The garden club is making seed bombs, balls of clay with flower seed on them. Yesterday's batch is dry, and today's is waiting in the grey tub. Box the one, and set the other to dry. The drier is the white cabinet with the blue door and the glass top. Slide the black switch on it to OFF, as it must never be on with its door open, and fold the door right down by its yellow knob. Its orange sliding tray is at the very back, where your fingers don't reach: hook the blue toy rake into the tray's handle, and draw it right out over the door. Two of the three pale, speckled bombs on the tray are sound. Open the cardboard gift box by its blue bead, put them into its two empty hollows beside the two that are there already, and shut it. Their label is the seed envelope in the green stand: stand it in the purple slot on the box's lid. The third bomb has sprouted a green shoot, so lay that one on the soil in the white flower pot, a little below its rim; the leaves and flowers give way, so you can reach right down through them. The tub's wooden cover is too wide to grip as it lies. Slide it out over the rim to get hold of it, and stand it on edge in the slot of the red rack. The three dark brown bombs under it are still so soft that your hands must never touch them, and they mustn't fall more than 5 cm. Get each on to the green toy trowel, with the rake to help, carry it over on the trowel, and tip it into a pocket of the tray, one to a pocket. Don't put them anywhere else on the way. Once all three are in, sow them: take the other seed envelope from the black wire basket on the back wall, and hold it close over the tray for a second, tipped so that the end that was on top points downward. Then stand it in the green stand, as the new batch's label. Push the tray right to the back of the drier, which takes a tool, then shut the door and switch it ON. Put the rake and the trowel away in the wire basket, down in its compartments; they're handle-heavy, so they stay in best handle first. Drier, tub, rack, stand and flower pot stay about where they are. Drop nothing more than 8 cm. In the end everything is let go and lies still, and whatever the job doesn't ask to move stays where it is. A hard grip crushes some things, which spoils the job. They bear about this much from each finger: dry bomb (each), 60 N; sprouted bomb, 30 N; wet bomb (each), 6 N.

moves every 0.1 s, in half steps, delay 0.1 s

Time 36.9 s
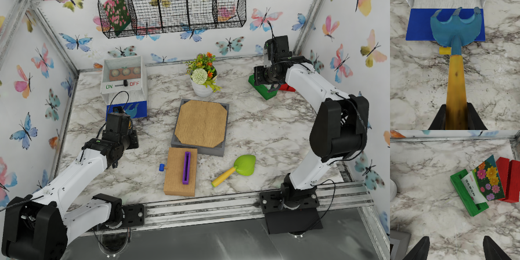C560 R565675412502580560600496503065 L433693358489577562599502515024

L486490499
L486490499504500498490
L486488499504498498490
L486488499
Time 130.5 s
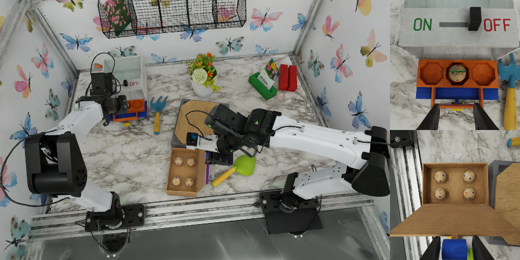C560 R507676328453588503508501600038 L421686389491580559599501514041

R500496500500500500494
R500496500502500500494
R500496500502500500494
R500496500502500500494
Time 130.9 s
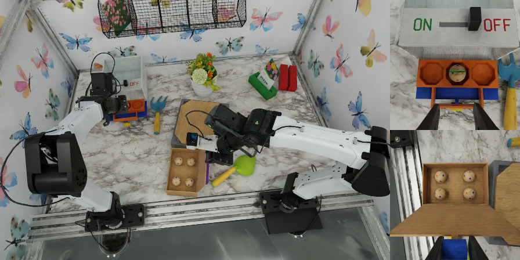C560 R507676328453588503508501600030 L421686389491580559599501514041

R500496500500500500494
R500496500502500500494
R502496502502500500494
R502496502502500500495
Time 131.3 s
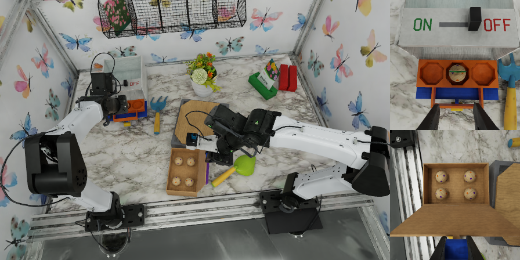C560 R507676327453588503508501600024 L421686389491580559599501514041

R502496502502500500495
R502496502502500500507
hold
hold
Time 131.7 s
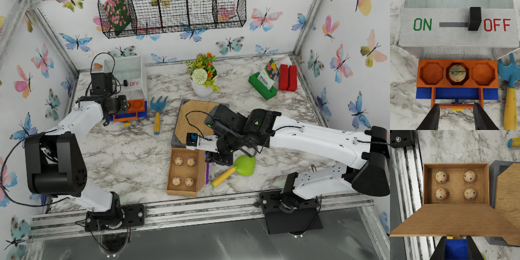C560 R507676327453588503508501600024 L421686389491580559599501514041

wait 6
R488496503500502498500
R474494504500504496500
R457492504
R447492505500502496500
R447496505
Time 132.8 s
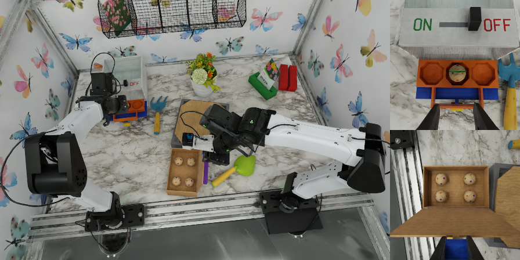C560 R504675328455589503508500600024 L421686389491580559599501514041

R447498505498502496500
R447502505
R447504505
R447506505498504498500
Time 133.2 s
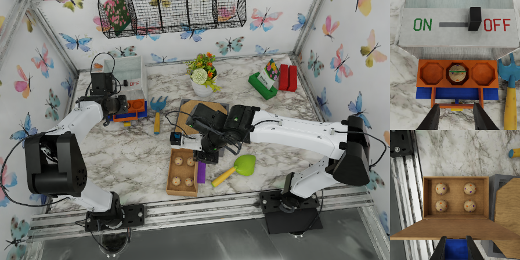C560 R496675328457590503507500600024 L421686389491580559599501514041

R445508505498504496500
R443512507
R445514507
R449516505500504498500
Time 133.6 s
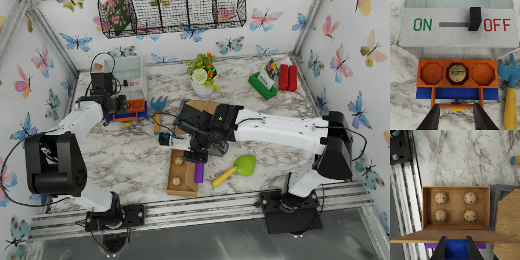C560 R489676329459591503507500600024 L421686389491580559599501514041

R447520505
R445522505500504498500
R445524507
R445528505500504498500
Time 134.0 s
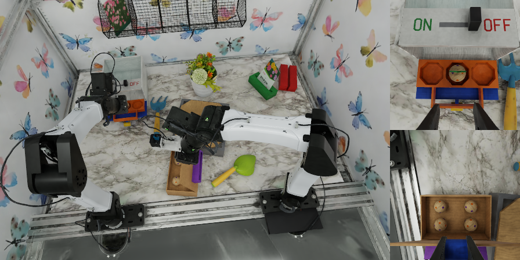C560 R483679329461592503507500600024 L421686389491580559599501514041

R447530505
R447532505500502500500
R449534505500502500500
R449536505
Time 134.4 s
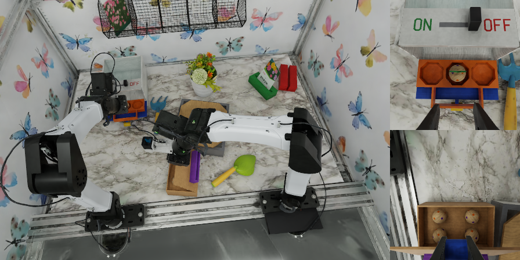C560 R477683329464593502507500600024 L421686389491580559599501514041

R451538505500504500500
R453538506
R453540506500504500500
R455542506
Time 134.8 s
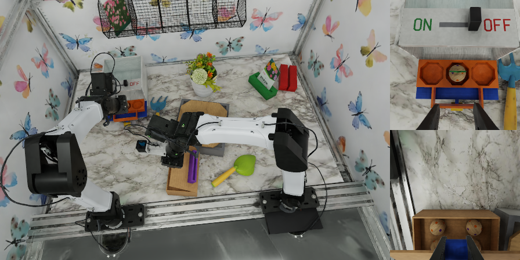C560 R472689330466594502507500600024 L421686389491580559599501514041

R455544506500502500500
R459546504
R461548504
R466546503500502502500
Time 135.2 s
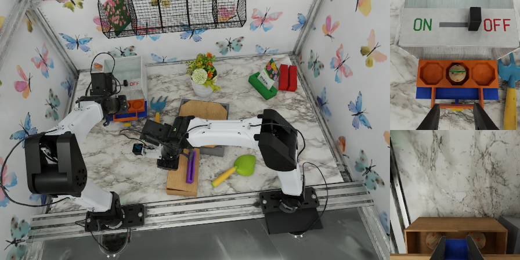C560 R469695330468595502507500600024 L421686389491580559599501514041

R470544503
R472542501
R476536502500502502500
R480534500
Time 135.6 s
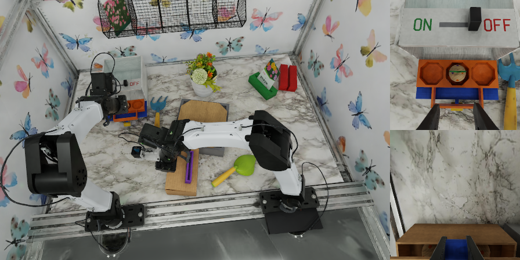C560 R467700330469595502507500600024 L421686389491580559599501514041

R484536501500504500500
R486538499498502498500
R488540499
R490536499
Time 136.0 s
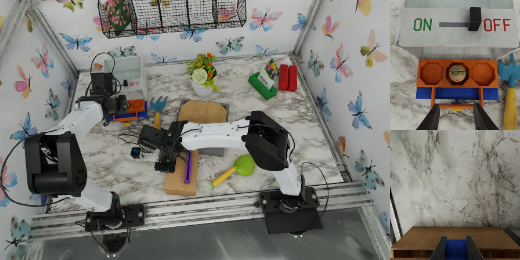C560 R466703331470595502507500600024 L421686389491580559599501514041

R490530497
R492524497
R492524497
R492524497
R492524497
R492524497
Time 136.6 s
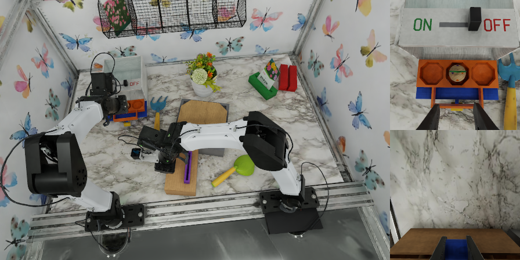C560 R466704331470595502507500600024 L421686389491580559599501514041

R492522497
R496518498
R498508498
R500506498
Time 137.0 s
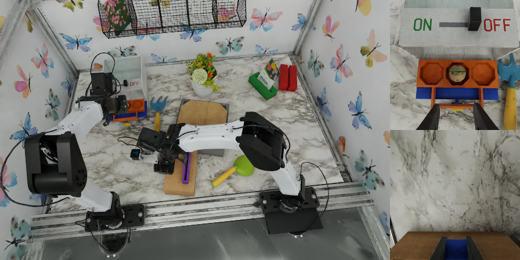C560 R465706331470595502508500600024 L421686389491580559599501514041

R502506496
R502506496
R502506496
R502506496
R502506496
R502506496
R502506496
R502506498
R502506498
R502506498
R502506498
R502506498
R502506498
R502506498
R502506498
R502506498500500498521
R502506498500500498521
R504504498500500496512
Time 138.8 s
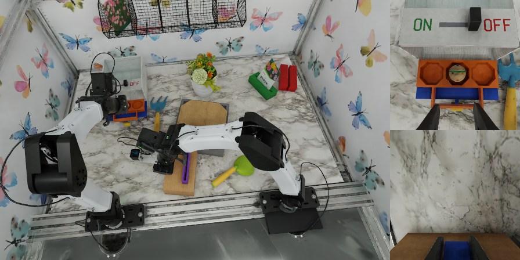C560 R464707330469595502508500600038 L421686389491580559599501514041

R506496501
R506490503
R506490503
R506490503
R506490503
R506490503
R506490503
R516462503 L498516520496500498500
R528434503499500494500 L494532542492500497500
R536408501499500492500 L492546560488502497500
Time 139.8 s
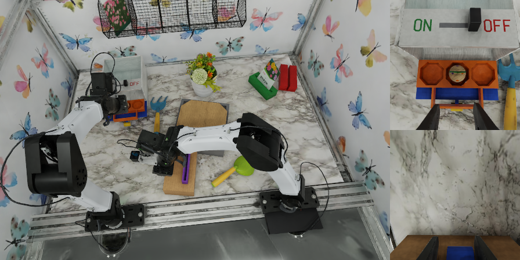C560 R464708330471596502508501600044 L421686390491580559599501514041

R530410501 L492544543490500497500
R533402511503502508500 L494530520492500497500
R538398524506506521500 L497512506
R541400532508508525500 L497506506
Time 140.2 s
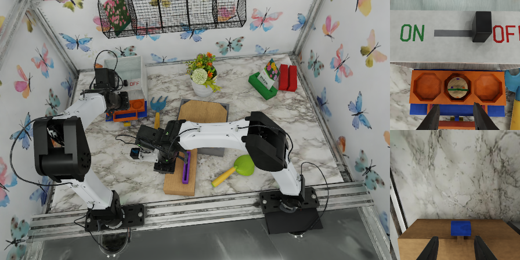C560 R468699329473596501508501600044 L421691396491583556599501514041

R552414543510510527500 L498508504
R558432546511510529500 L498510502
R561454540510508527500 L498512502
R561458538510508525500 L498512502
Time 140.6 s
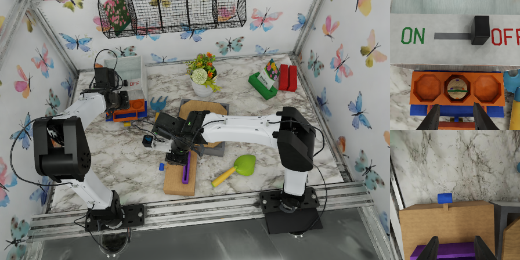C560 R478690334465593506515499599044 L421691396491582556599501514041

R559454540512506527500 L498512502
R565454538512506527500 L498512502
R544458528508502523500 L498512502
R544458524508502523500 L498512502
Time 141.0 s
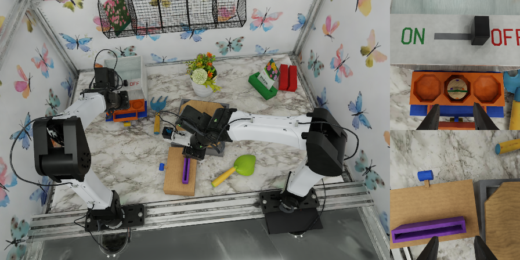C560 R491688340459590512522497597044 L421691396491582556599501514041

R548462525508502523500 L498510500
R572468527508504523500 L500506498
R550466521508502519500
R546462520508500521500
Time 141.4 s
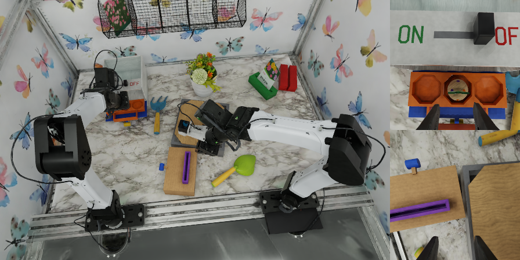C560 R501686344453587516528497596044 L420692396492583555599500514041

R552466521508500523500
R572470523506502523500
R551470517508500519500
R545466514508496521500
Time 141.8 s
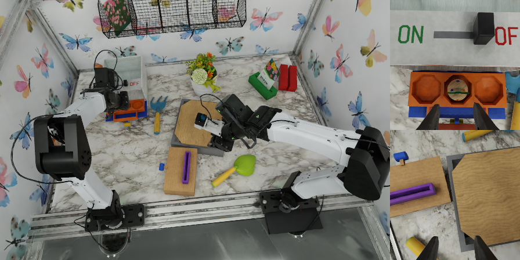C560 R512683349448583521533497594044 L420692396492583555599500514041

R551472515508498521500
R563474518508500521500
R564468520510500521500
R564468520510498523500
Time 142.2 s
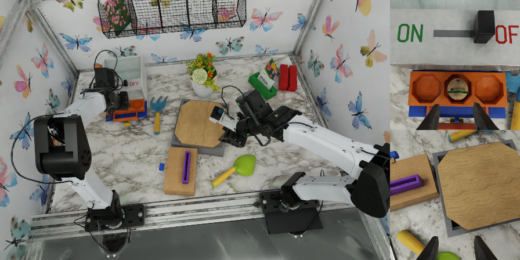C560 R522681353444579525538498592044 L420692396492583555599500514041

R551476511508496519500
R554478507508496519500
R556476507510496521500
R542478504508496517500
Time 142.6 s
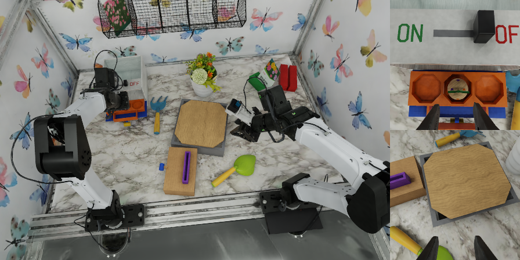C560 R533679358439573531544498590044 L420692396492583555599500514041

R544476504510496517500
R546474504510494519500
R540478504508496517500
R542478504510496517500
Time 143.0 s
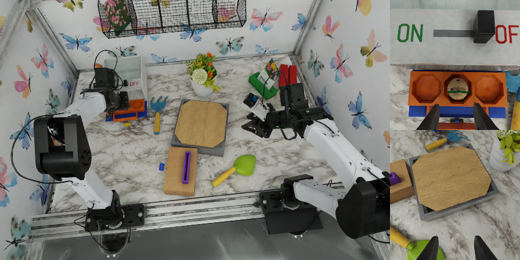C560 R543677363437568538550499586044 L420692396492583555599500514041

R538476502510492517500
R540478506508496517500
R532480505509498513500
R524474506509498511500
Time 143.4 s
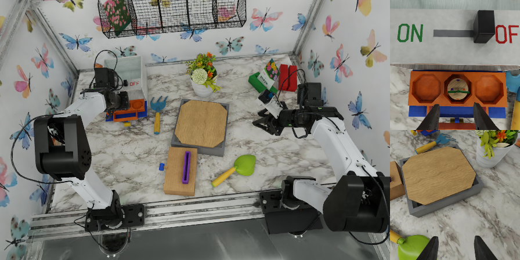C560 R552677365435564541554501584044 L420692396492583555599500514041

R521472508509500511500
R521472510509500509500
R515472507509500509500
R512472505509498507500
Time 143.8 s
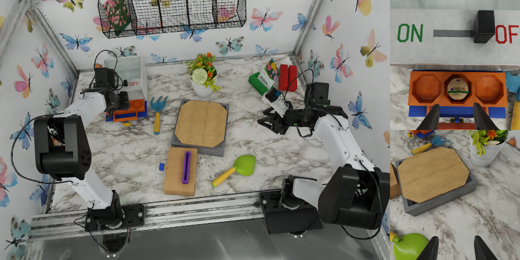C560 R557677367435562544557502582044 L420692396492583555599500514041

R510472505509500507500
R509472507507500507500
R509472507507500507500
R509472507507500507500
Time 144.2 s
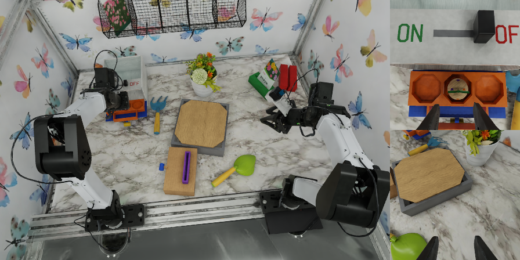C560 R559676368435561545559503581044 L420692396492583555599500514041

R504474502510498505500
R498474500510496505500
R496474498508494505500
R496474498508496505500
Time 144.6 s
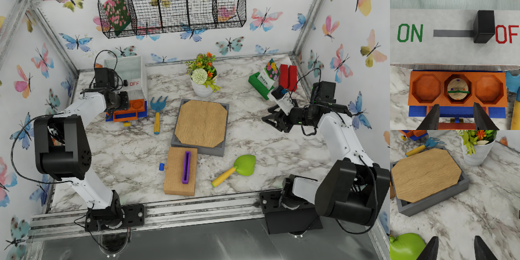C560 R561676369436561546560503580044 L420692396492583555599500514041

R496474500508496505500
R496476500508496505500
R496476498508496505500
R496476498508496505500
R496474498508496505500
R496474500508496505500
R496474500508496505500
R496474500510496505500
R496476500510496505500
R496476498508496505500
R496476498508496505500
R496476498508496505500
R496476498508496505500
R496476498508496505500
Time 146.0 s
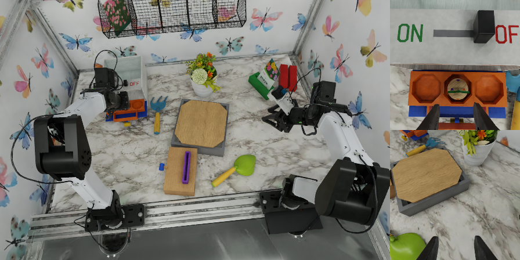C560 R561676369435561546560503580044 L420692396492583555599500514041

R496478500508498505500
R496482500508498503500
R498488498
R500492500
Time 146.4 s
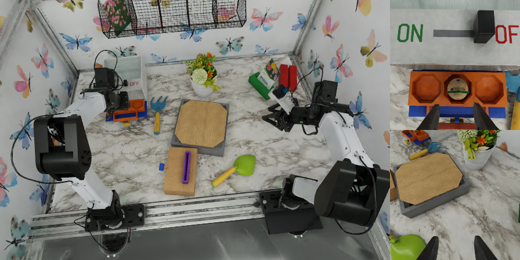C560 R560674369434559547559502581044 L420692396492583555599500514041

R500494500
R500496500
R500496500
R500496500 L499510512504500500500
R500496500 L500520524506500501500
R500496500 L499530528506502501500
R500496500 L500540526
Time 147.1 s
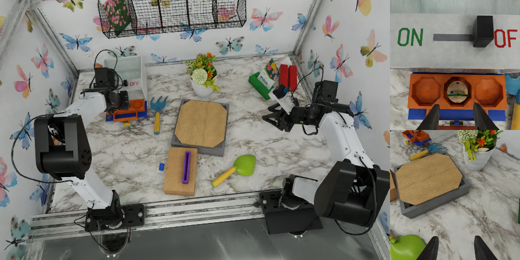C560 R560674369433558547559502581044 L420693398492582556599500514041

L500538520
L501532514
L501530510500500500500
L500532504
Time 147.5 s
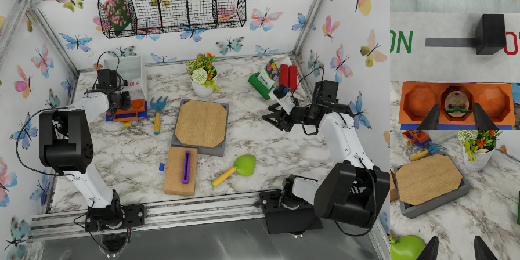C560 R560673369433558547558501581044 L420697401492582557599500514041

L500536502496500500500
L500536500
L500534498494500501500
L500528498
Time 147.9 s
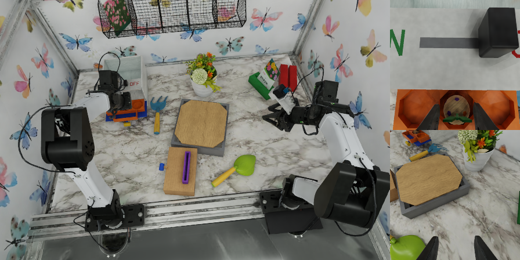C560 R560673369433558547559501581044 L420699402492582556599500514041

L500522496
L498518498
L498516498
L498516498
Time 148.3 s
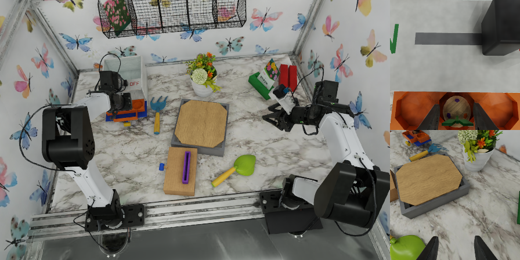C560 R560673369433558547559501581044 L420700402492583555599500514041

L500516498
L500516498
L500514498
L498510498
L498510498
L500510498
L500510498
L498510498
L498510498
L498510498
L500510498
L500510498
L500508496
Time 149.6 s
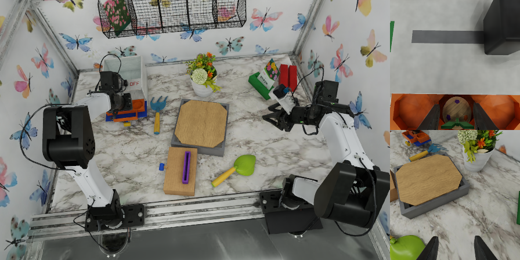C560 R560673369434558547559501581044 L420701402492583555599500514041

L498508496
L498508496
L498506496
L500508496
L500508496
L498508496
L498508496
L498508496500500500495
L500508496500500500495
L500508496498500500495
L501510494498500500495
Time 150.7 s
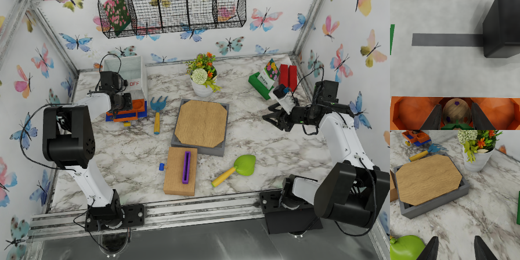C560 R560673369434558547559501581044 L420701402492583556599500514036

L501510492498500500495
L501510492498500500495
L501510492498500500495
L499510492498500500495
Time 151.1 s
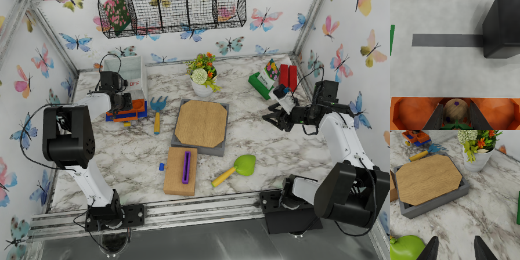C560 R560673369434558547559501581044 L420701402492583556599500514033

L499510492498500500508
L501510492
L501510490
L501510490
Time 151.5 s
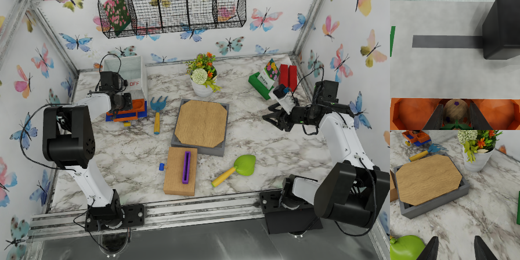C560 R560673369434558547559501581044 L420701402492582557599500514033

L501510490
L501510490
L501510490
L501510490
L501510490
L501510488494500499500
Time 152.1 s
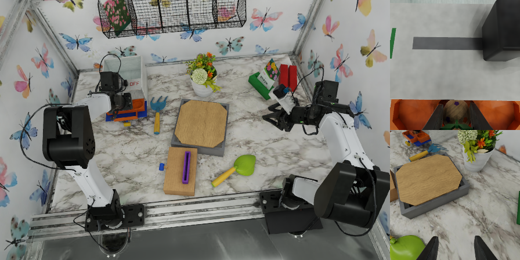C560 R560673369434558547559501581044 L420701403492582557599500514033

L501510488494500499500
L501510488494500499500
L499510488494500499500
L499510488494500499500
L501510488494500499500
L501510488494500499500
L501510488494500499500
L501510488494500499500
L501510488494500499500
L501510488494500499500
L499510488494500499500
L499508488494500499500
L505474466488500499500
L511442445480502500500
L543410452486508499500
L571384474498514500500
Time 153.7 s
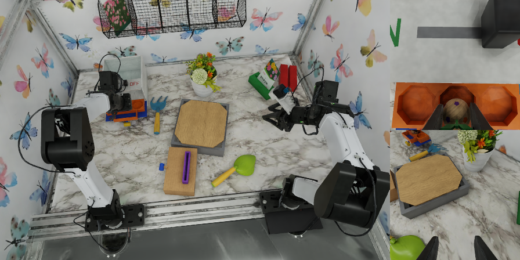C560 R560673369434558547559501581044 L421698399492584553599501513033

L603382496508522499500
L613380519516522498500
L600392529520520496500
L585404534520516496500
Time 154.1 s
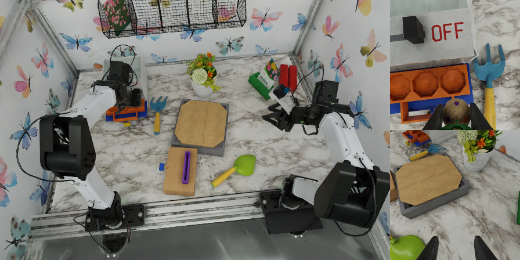C560 R560673369434558547559501581044 L437687396500586551600501499033

L577414537520512496500
L553428535518508496500
L554440541518508496500
L564456546516510496500
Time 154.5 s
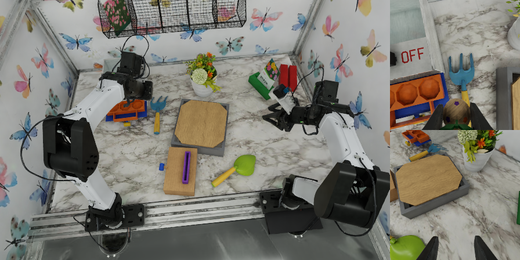C560 R560673369434558547559501581044 L449678399506583556599500489033

L579458554516514496500
L564456548516510496500
L564456550519512494500
L567458552519512494500
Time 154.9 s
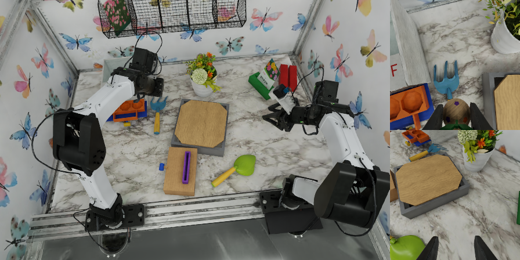C560 R560673369434558547559501581044 L460678403511582556598500481033

L581460562519516494500
L567462554517514494500
L569462553517516494500
L573462553517516494500
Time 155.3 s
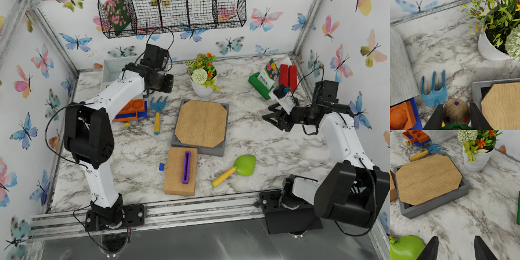C560 R560673369434558547559501581044 L469678408515581557597500474033

L583464562519518494500
L591470561516520496500
L595472557514522495500
L591472555514522495500
